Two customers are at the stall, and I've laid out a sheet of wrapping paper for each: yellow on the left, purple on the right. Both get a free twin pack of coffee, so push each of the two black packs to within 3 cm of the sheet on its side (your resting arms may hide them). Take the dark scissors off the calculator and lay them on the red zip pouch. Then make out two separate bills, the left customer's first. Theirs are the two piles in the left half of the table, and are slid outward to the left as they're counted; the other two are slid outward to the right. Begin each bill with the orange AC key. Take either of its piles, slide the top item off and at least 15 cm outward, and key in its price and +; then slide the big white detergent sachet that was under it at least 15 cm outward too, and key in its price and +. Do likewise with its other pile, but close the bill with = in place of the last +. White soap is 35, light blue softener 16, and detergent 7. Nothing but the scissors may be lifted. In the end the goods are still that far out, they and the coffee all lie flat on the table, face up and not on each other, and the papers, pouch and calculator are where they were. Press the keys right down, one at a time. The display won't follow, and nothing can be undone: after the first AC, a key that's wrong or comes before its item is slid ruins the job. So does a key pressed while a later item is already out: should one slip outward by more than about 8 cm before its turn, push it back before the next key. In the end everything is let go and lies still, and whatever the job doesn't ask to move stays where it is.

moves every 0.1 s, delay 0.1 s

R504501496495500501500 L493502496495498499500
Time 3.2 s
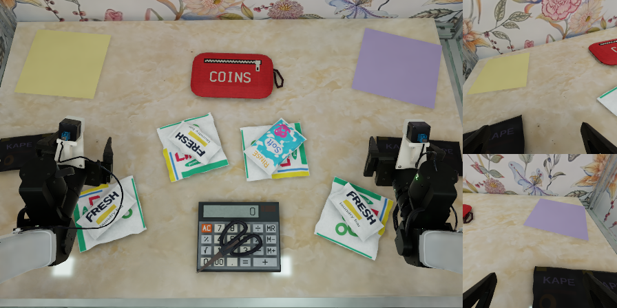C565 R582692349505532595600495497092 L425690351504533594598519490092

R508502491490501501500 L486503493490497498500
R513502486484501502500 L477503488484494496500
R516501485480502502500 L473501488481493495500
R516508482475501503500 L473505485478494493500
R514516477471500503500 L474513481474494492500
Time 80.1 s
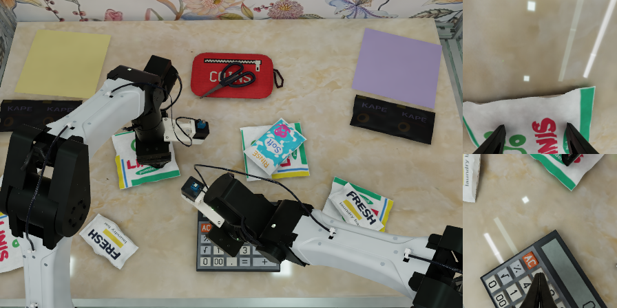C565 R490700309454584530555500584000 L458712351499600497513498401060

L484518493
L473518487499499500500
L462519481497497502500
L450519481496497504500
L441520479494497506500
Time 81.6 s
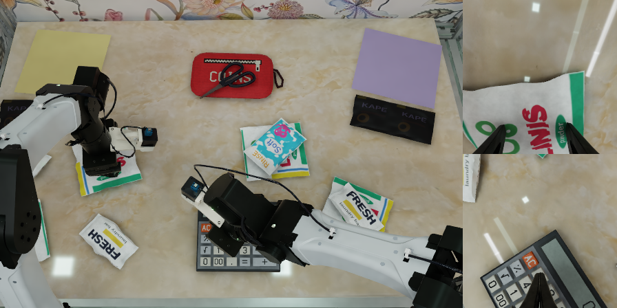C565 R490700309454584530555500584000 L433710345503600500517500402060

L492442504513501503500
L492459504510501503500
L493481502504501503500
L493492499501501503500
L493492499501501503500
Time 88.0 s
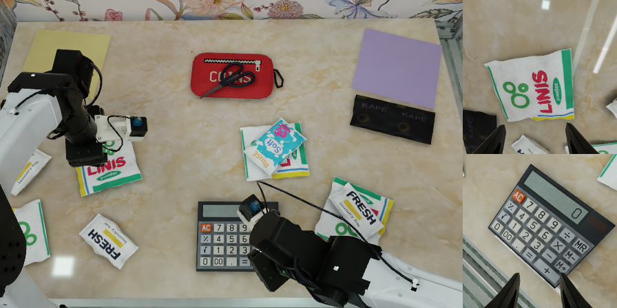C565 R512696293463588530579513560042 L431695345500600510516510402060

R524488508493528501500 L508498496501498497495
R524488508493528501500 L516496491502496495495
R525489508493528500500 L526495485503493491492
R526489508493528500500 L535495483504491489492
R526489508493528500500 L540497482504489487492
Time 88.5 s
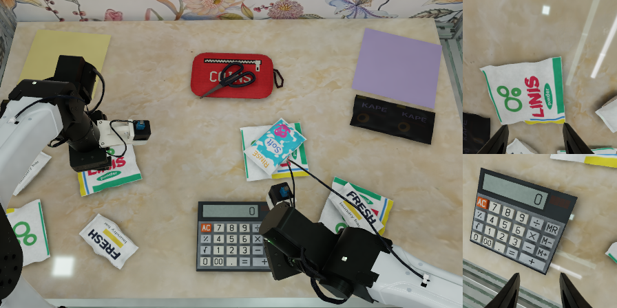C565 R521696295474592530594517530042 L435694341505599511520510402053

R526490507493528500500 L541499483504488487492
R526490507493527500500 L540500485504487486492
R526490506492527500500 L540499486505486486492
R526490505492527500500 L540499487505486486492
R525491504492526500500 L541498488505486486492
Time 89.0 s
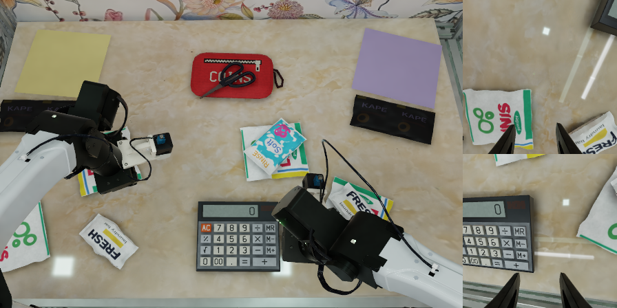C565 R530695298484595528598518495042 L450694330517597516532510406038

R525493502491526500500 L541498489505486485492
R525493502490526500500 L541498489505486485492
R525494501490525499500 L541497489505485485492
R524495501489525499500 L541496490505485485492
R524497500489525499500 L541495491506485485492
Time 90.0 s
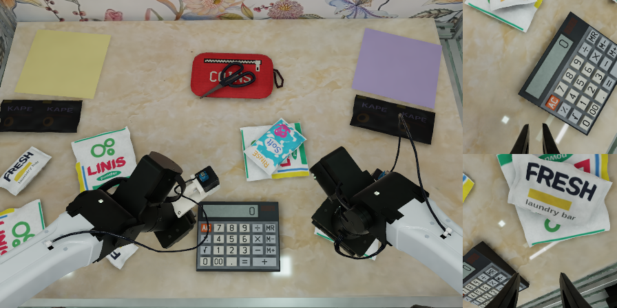C565 R548696303497599511574509433042 L481695311541587528555502416010

R511505498493517499500 L526496504507485489495
R509503497494514500500 L513504511504488495500
R508503497494513500500 L504510515502490499500
R508504497494512499500 L500516513500493503500
R504503501496508499500 L499515511500494504500
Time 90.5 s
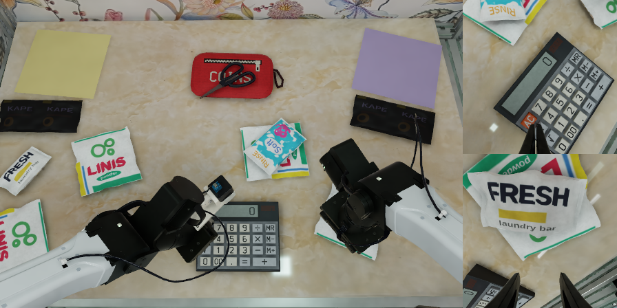C565 R551700303499600503558503418042 L489697307545583533563498422000

R500500505497505499500 L499509510502496502500
R498498508499503499500 L500503510503496501500
R497496510 L500502510503497501500
R497496510 L500502510503497501500
R498496509 L500502510503497501500
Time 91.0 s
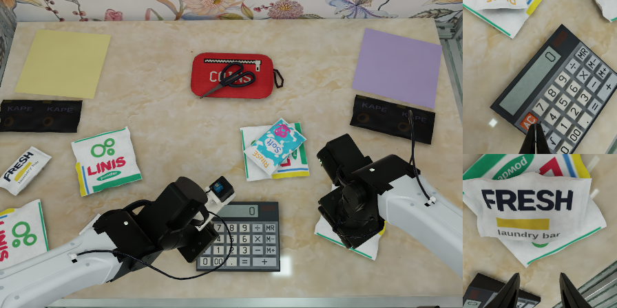C565 R551702306499600501554501416042 L488700307542585532564497423000

R498496508 L500501509503497501500
R499496507 L500500507502498500500
R500495504 L501499505
R501495502 L501499503
R502495500
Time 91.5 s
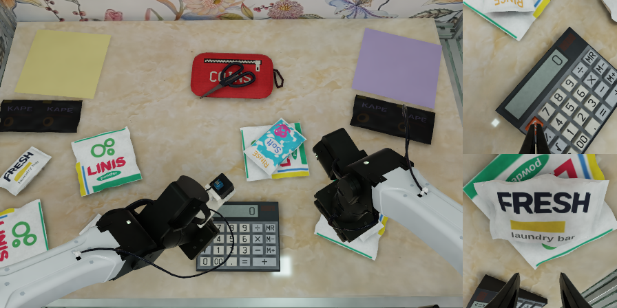C565 R549703308499600501553501415042 L488701310541584535566500425000

R502495500
R502495500
R502495500
R502495499
R503497497
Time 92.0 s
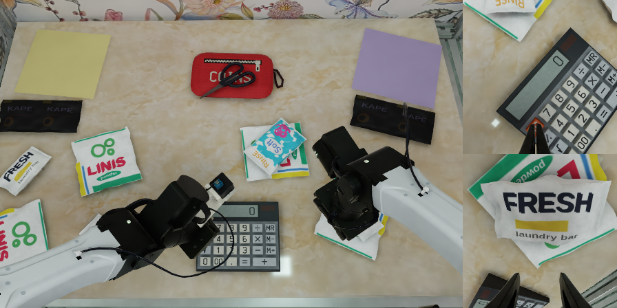C565 R549702309499600502553502415042 L488701310541584536566500425000

R504499497
R503500498
R502500499
hold
hold
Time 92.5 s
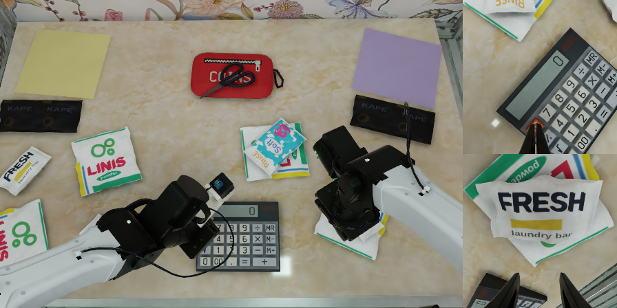C565 R549701308499600500553500415042 L488701310541584536566500425000

hold
R502505502497500504500 L497513499497499504500
R502509502495500509500 L494527497494499507500
R502514502492499513500 L489535492491499510500
R498516501491497517500 L485534488491499510500
R494519499492496517500 L482528484491499510500
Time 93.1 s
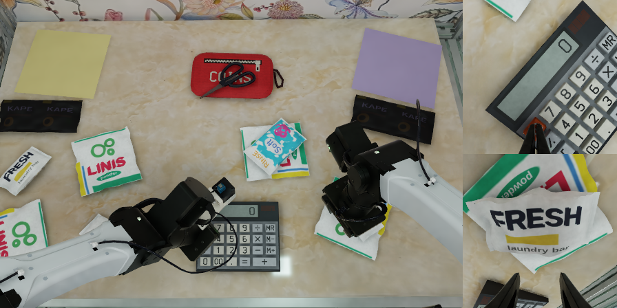C565 R553703310494600495549499413042 L487708309535589530566500425000

R492520497494495515500 L476530479490499512500
R497514500496495512500 L480525481491500510500
R505509505497496510500 L483521484493500508500
R510504510499502508500 L490508490496500504500
R511501514500506506500 L497496497500500500500
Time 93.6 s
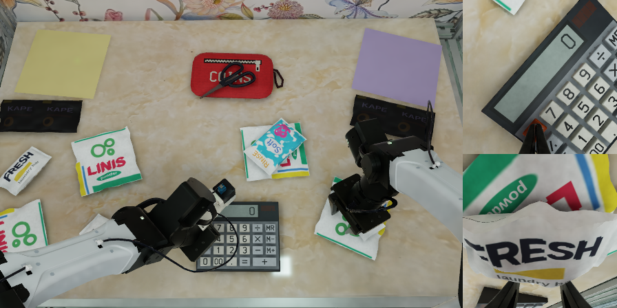C565 R555709311482598487549497413042 L487709309534589530566500425000

R509499515501509505500 L503486502503500497500
R512500515501506504500 L505471504507500493500
R516501513500504504500 L507458505510500489500
R518501512500501503500 L507451506511500488500
R522504512500499503500 L514467497507503492500
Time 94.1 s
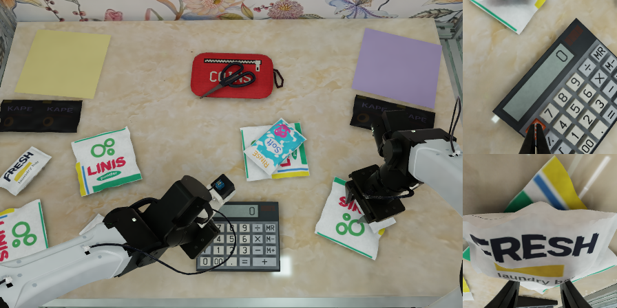C565 R563709317478597490538499408042 L488702310540584535566500425000

R526506512500497503500 L522485489503507497500
R531509513500496502500 L528497482500509500500
R533510514500495502500 L531501479500511501500
R533509514500495502500 L531501481500510501500
R533508514500494501500 L531500482500510501500
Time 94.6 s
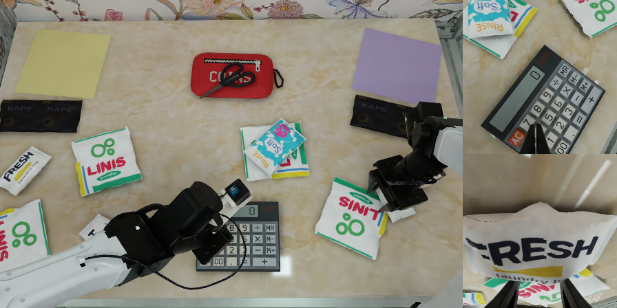C565 R576712323477597490536499407042 L497696306547581534559500419000

R534505513501494498500 L532498483500510501500
R535504513502494495500 L532498482500510500500
R536502513503495491500 L519511486498507504500
R537502514504496489500 L506524490496504507500
R539503515505496487500 L499522494497502506500
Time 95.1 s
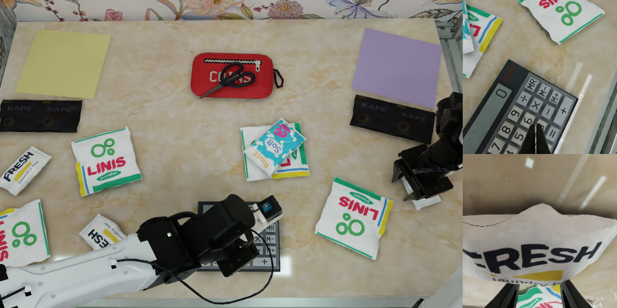C565 R590713329482598493537500407042 L508698300549583527549500413000

R540503517505496486500 L498512496498501504500
R536504517505496487500 L500502497
R531504516505497489500 L500500497
R518497511504497493500 L500501497
R509491507503497496500 L500501497
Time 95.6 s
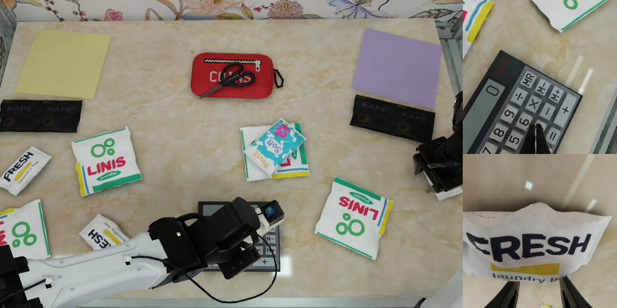C565 R603713334496600497538498408042 L508702299546585525548500413000

R499478504503497498500 L500500497
R494469500502497499500 L500500498
R492466499502498499500
R494464501505498498500
R494468503507498498500
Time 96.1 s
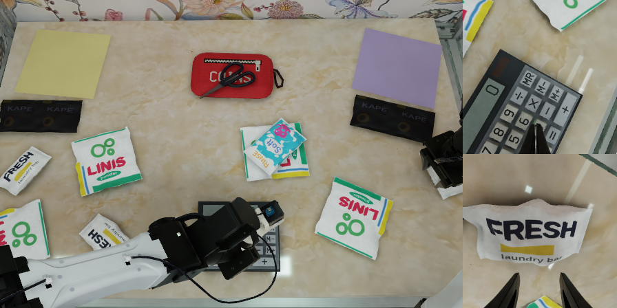C565 R605707335499600498539498408042 L508702299546585525548500412000

R495473503507498498500
R496476504508499498500
R496479504507499498500
R496481504507499498500
R496483504506498499500
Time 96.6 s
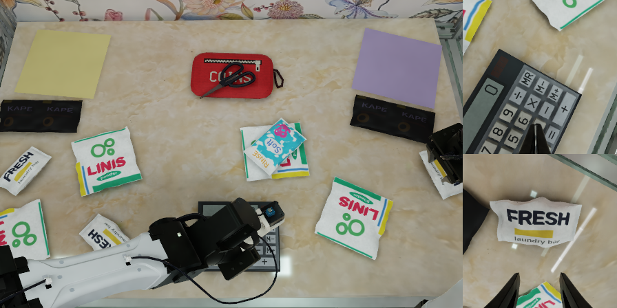C565 R605699335502600504539503408042 L508702299546585525548500412000

R496484504506498499500
R496484504506498499500
R496485505506498499500
R496487504505498499500
R496490504504498499500
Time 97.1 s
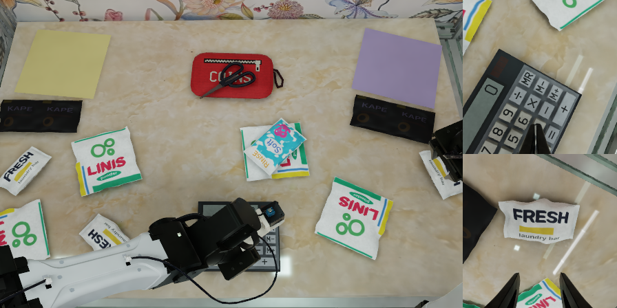C565 R605696335503600507539505408042 L508702299546585525548500412000

R496491504504498499500
R496491504504498499500
R496491504504498500500
R496492504504499500500
R498496503
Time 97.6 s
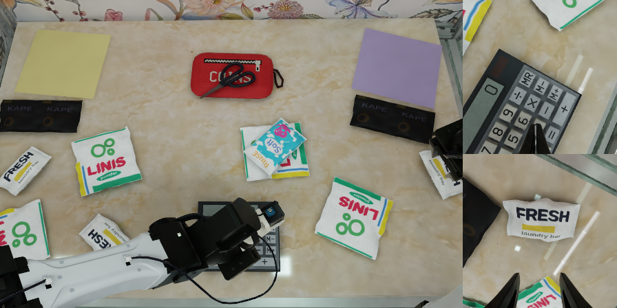C565 R604694336503600509539507408042 L508702299546585525548500412000

R498499502
R498501502
R498501501
R498501501
hold
hold
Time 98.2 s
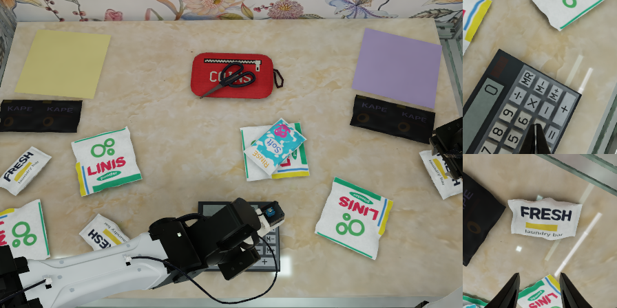C565 R604693336503599510540508409042 L508702299546585525548500412000

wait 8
L497514497498500504500
L495527495496500507500
L488536492494500511500
L483538490494500512500
L478533488494500512500
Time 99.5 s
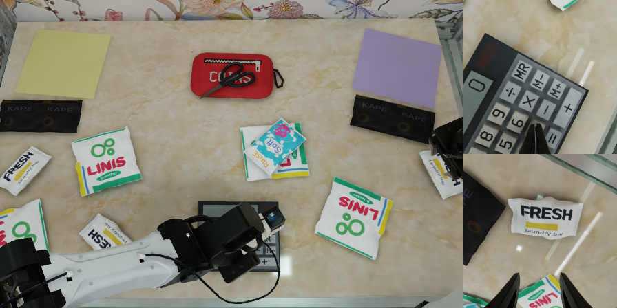C565 R603693336503599510540509409042 L506709297540589521548500412000

L473533486493500513500
L477526488494500511500
L481521490495500509500
L489509494498500504500
L496497498500500500500
L503487502502500496500
L505472503505500492500
L507458504507500488500
L508451504508500486500
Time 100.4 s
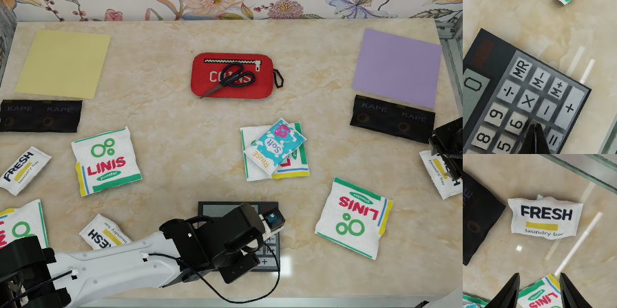C565 R603693336503599510540509409042 L507707298541588522548500412000

L497465509506497490500
L485482515503495495500
L476494519502493498500
L470498522501491499500
L475512512499494503500
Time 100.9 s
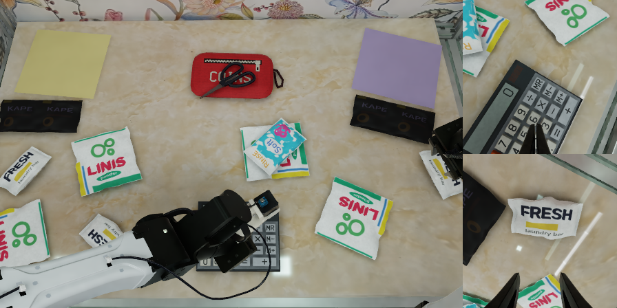C565 R603693336503599510540509409042 L506696303550581530552500415000

L484524504497498506500
L489537494494500510500
L489548489492500513500
R496500498499494499518 L484547486491500513500
R491500496499488499518 L479542485492500513500
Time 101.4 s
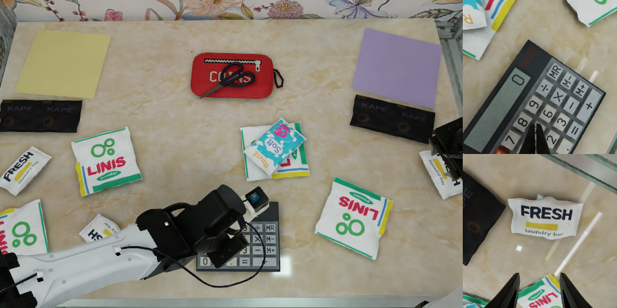C565 R603693336503599510540509409046 L501704304541587527555500417000

R486500494499481499510 L474537483492499513500
R483498492499476498500 L470536481491499514500
R482496492500473498500 L476527485493499511500
R481495493500472498500 L480521488494499508500
R483496493500474499500 L487509493497499504500
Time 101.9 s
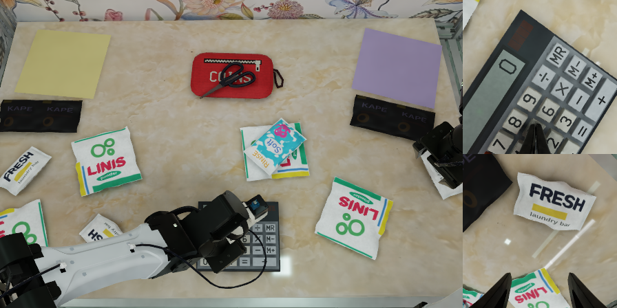C565 R597694334502600509560506420060 L500710303537590524555500416000

R485497494500476499500 L495497498500499499500
R487497493500478499500 L501486502503499496500
R486497494500479499500 L503472503505499492500
R486496494500479500500 L505459504508500488500
R486496494500480500500 L505455504508500487500
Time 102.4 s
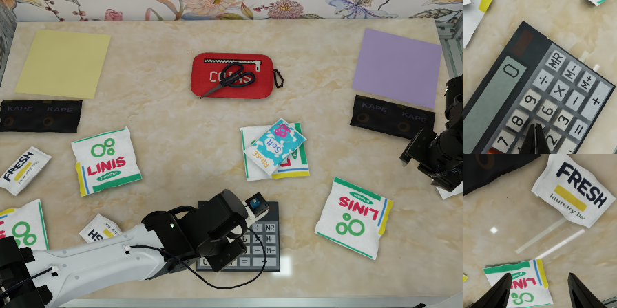C565 R591694331501600509579505439060 L501706303540588527555500416000

R484497492499477500500 L513470494505503491500
R481497491498474500500 L521489485502506497500
R479498490498472500500 L529500479500509500500
R479498489498471500500 L532502478500510500500
R480498488498471500500 L530503480500509500500
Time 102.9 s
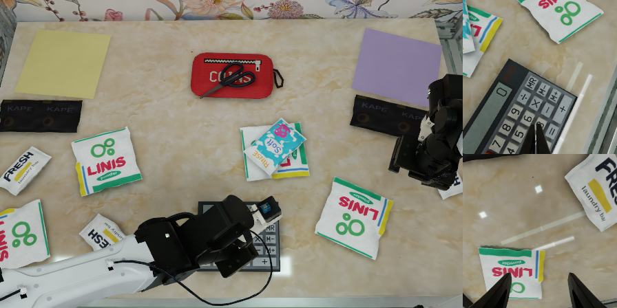C565 R585694329500600508593503465060 L509696299551582527547500412000

R480497488498471499500 L530503480500509500500
R480497489498471499500 L520513487499505503500
R480497488498471499500 L508524494497502506500
R480497488498471500500 L496536499496500509500
R481498487498471500500 L491541500496499510500
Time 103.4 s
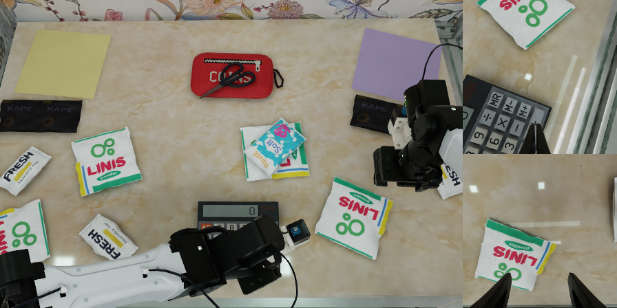C565 R576694326499600506600501499060 L518701292549585520538500408000

R481498488498471500500 L486538498495499511500
R481498487497471499500 L482536496495499511500
R480498488497471499500 L478533494495499511500
R481498487497471499500 L472533492495499513500
R481498487497472499500 L476527494496499511500
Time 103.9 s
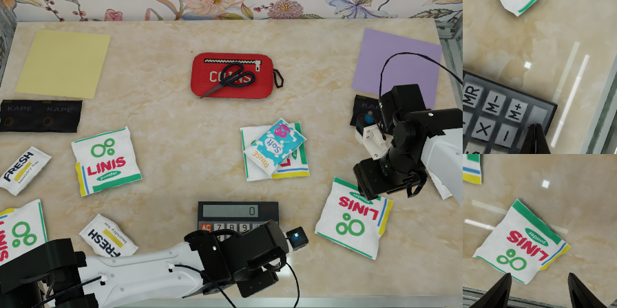C565 R568694323499600503594500534060 L515711291541590517538500408000

R482498487497472499500 L480522495496499509500
R484498488498474499500 L488509498498499504500
R487499488498476499500 L496497501500499499500
R489499489498479499500 L502487504502499496500
R491503491498481499500 L504474505503499492500
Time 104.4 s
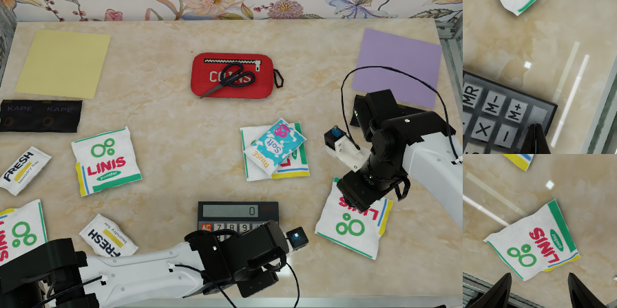C565 R560694320499600502579500562060 L515712291541590517538500408000

R493505492498483499500 L505464506504499490500
R495507493498485499500 L506460506505499488500
R496506496499488499500 L504465505504499490500
R497505498499491500500 L502477504503499493500
R498507499499494500500 L499492503501499497500
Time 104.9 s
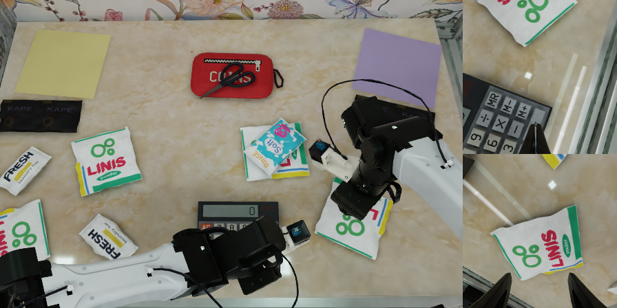C565 R557696318500600500566500575060 L518701292550584521538500408000

R499509499499496500500 L498502502500499500500
R499511498499497500500 L497506502
R499511499 L496508502499499502500
R500511500 L496511502499499503500
R500510500 L496514502499499503500
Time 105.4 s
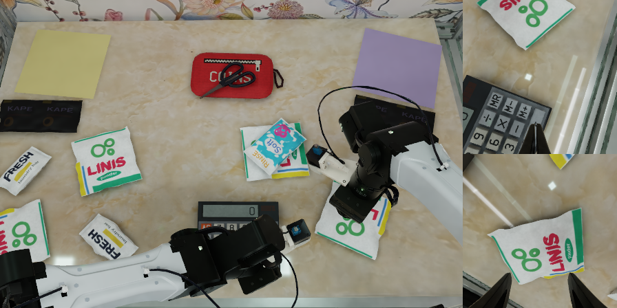C565 R557698317500600501564500577060 L518700292550584521538500408000

R500511499 L496515502498499503500
R500510499 L496512501499499503500
R500508499 L497508502
R500506499 L497506502
R500505499497499499500 L497504502
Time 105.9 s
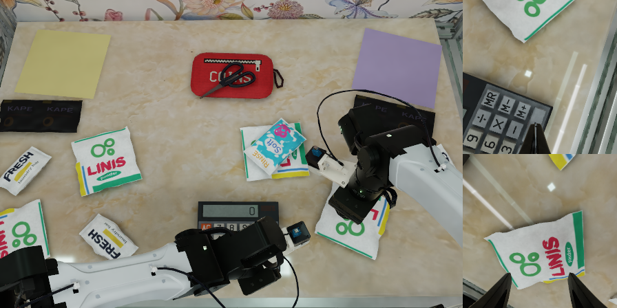C565 R557700318499600502564499577060 L517703292548586520538500408000

R500505498497499499500 L497504502
R500504498 L497504502
L497504502
L498504502
L498503502
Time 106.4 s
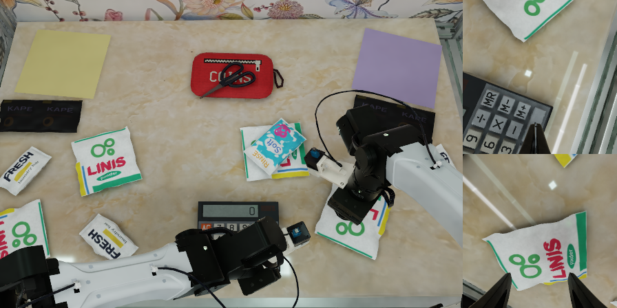C565 R557701317500600500563500577060 L517703292547586520538500408000

L498502502
L499501501
hold
hold
hold
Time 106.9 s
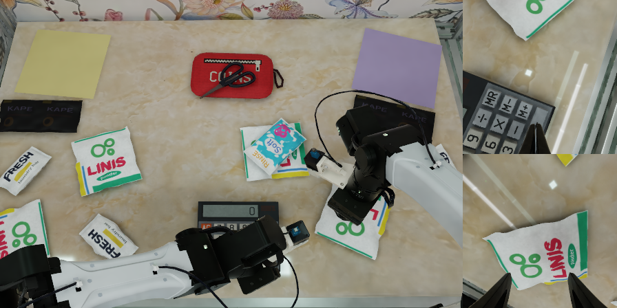C565 R557702317500600499563501578060 L517704292547586520539500408000

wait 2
R501513501
R502526501
R504533500
R505533499
R506528500
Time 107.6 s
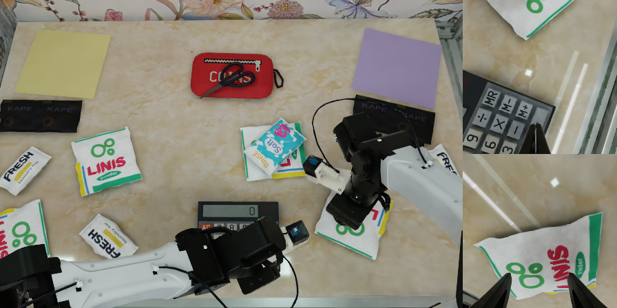C565 R558708316501600497563502578060 L517704292547586520539500408000

R507525499503500501500
R511518494503499501500
R515514488502498501500
R526513479500494500500
R535513472499491498500
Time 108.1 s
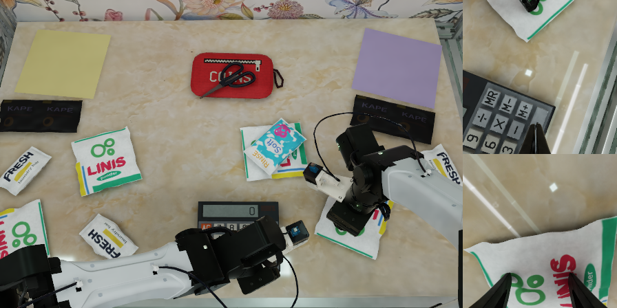C565 R558712315498600502560500580060 L517704292547586520539500408000

R545513467496488497500
R549513464494485495500
R549513463493482495500
R549514461492480495500
R548513460492482496500
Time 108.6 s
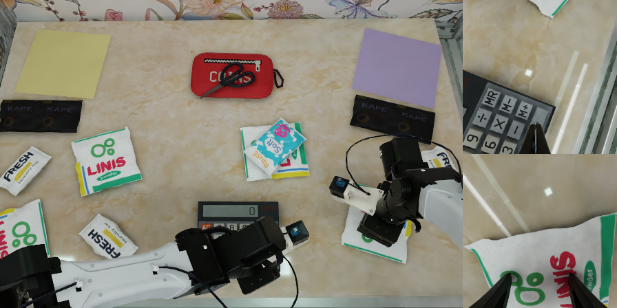C565 R572712311496600507549496587060 L517704292547586520539500408000

R547513460491485496500
R545514459490489496500
R544514458490492496500
R544514457489494496500 L495492503500498499500
R543514456489495496500 L491484507501495498500
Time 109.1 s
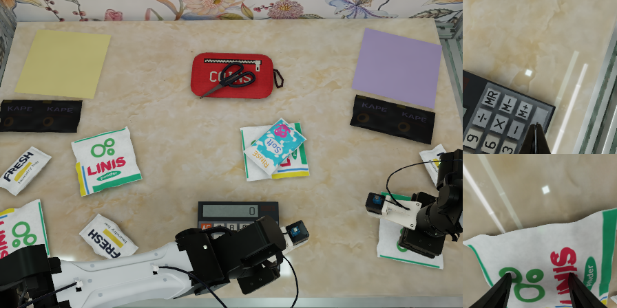C565 R590712306496600509539493592060 L517704292547586520539500408000

R542514457489495497500 L484476513501492497500
R541513457489495497500 L478468519502490496500
R534513461489495498500 L472471523502489496500
R527513465489495498500 L467480525502489497500
R515501470489496499500 L463491524502489498500
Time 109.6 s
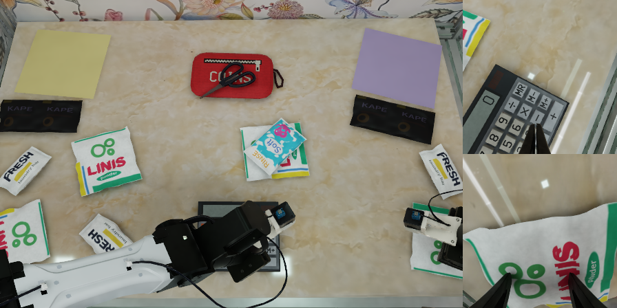C565 R606712299498600509538492592060 L511697299549583527548500413000

R507489474490497499500 L464496524502490498500
R502489477490499499500 L477494516502494498500
R499481483493500500500 L484490516503495496500
R499476489497500500500 L488488515503496495500
R499473493 L486489516504496495500
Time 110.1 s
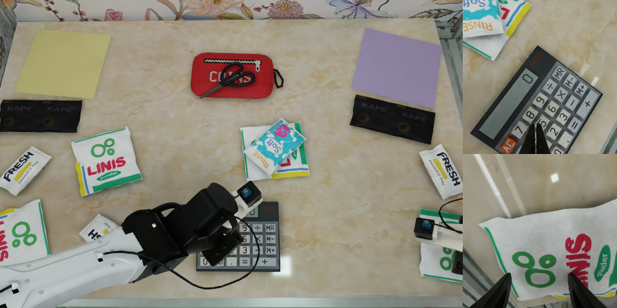C565 R609709293500600500535500594060 L499698306544583533560500420000

R499478493 L489489513503497496500
R498483493500501499500 L496494507502500498500
R499486494502502498500 L500497503
R500486496504502497500 L502500501501502500500
R502486498505502496500 L501503500500502500500
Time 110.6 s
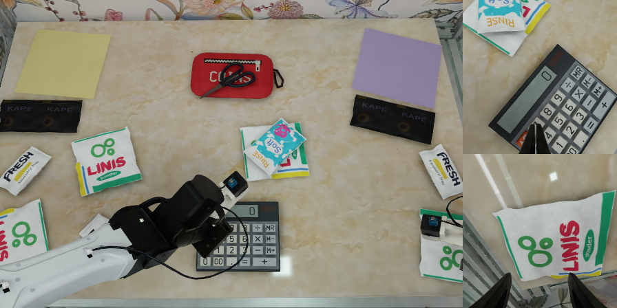C565 R610702293501600502534498594060 L495698310543583536564500423000

R502487498504502496500 L501505500499502501500
R502488499504502496500 L501507500499502501500
R502488499505502496500 L501507500499502502500
R502491499504502497500 L501504500
R502493498503502498500
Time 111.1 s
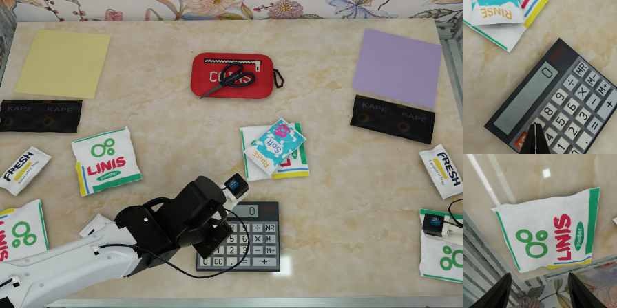C565 R610698294506600507534491594060 L494701310541584535564500423000

R501497498 L502498501
R501497498 L502498500
R501497498 L502498500
R501497498 L502497501
R501498498 L502498501
